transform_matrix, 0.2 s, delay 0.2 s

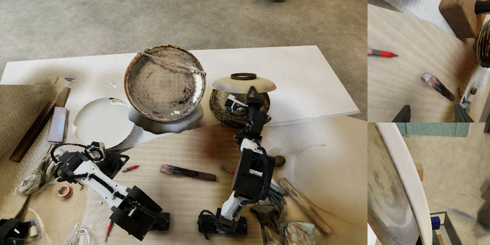R 502 -265 288, 98 -3 21, -21 3 98, 5. L 189 251 187, 55 -41 -72, 45 -59 68, 45. Camera -102 7 986, 52 1 -85, 5 -100 1
right matrix: 0.038 -0.206 0.978 0.502 0.999 0.033 -0.032 -0.265 -0.025 0.978 0.207 0.288; gripper: 0.005
left matrix: 0.703 0.446 0.553 0.189 0.697 -0.585 -0.415 0.251 0.139 0.677 -0.723 0.187; gripper: 0.045

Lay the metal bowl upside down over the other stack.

right matrix: 0.118 -0.241 0.963 0.502 0.993 0.046 -0.110 -0.277 -0.018 0.969 0.245 0.303; gripper: 0.000
left matrix: 0.703 0.447 0.553 0.189 0.698 -0.583 -0.415 0.251 0.137 0.678 -0.722 0.187
